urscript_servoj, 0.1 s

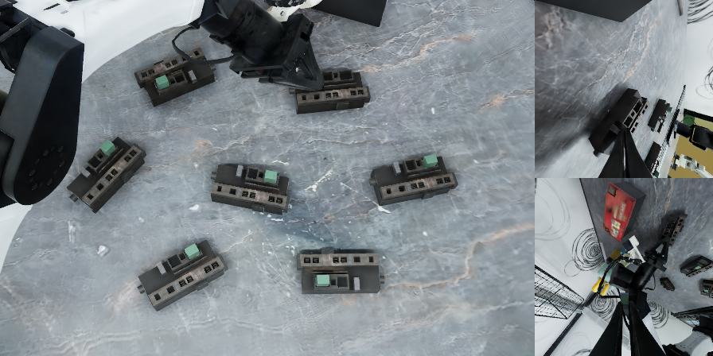R joints 19 102 109 -61 -16 106, 405 -106 282, 45 45 -77, -86 -2 -51, 10. L joints -32 140 111 -43 41 -13, 394 -65 35, -14 -69 -71, -36 -63 68, 0. Camera -5 -1 701, 37 -1 -93, 0 -100 1
servoj([0.3330, 1.7720, 1.8969, -1.0664, -0.2780, 1.8540]) # right
rq_move(228) # right
servoj([-0.5528, 2.4424, 1.9390, -0.7522, 0.7230, -0.2253]) # left
rq_move(255) # left

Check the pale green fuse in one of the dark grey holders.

servoj([0.3311, 1.7759, 1.7552, -0.9755, -0.2926, 1.8608]) # right
rq_move(249) # right
servoj([-0.5561, 2.4718, 1.9188, -0.7776, 0.6766, -0.2213]) # left
